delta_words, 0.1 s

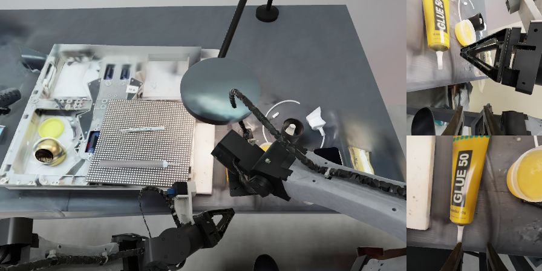R 92 640 230, -3 95 30, 100 0 10, 28. L 41 619 146, 78 32 54, 42 -90 -7, 24. Camera 710, -2 87 49, 100 2 0

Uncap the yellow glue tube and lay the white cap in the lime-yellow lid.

R left 23 up 12 away 23 tipaway 8 cw 8 tipleft 1 close 1 L right 0 tipaway 0 close 1
